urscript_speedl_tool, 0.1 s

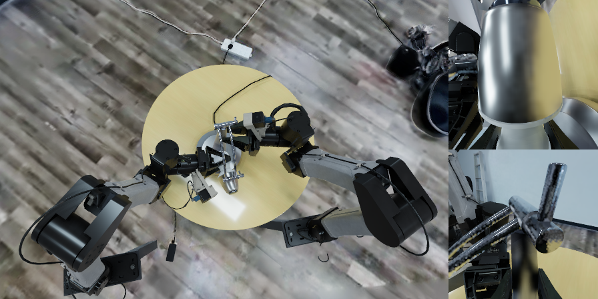R 51 593 217, -100 3 2, 2 3 100, 27. L 60 683 163, 98 15 12, -13 98 -14, 47. Camera 775, 8 96 28, 100 -8 0

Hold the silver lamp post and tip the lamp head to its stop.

speedl(in_tool([0.000, 0.000, 0.000, 0.00, -0.01, -0.04]), a=5) # right
rq_move(255) # right
speedl(in_tool([0.056, 0.015, 0.005, 0.06, 0.11, -0.72]), a=5) # left
rq_move(244) # left
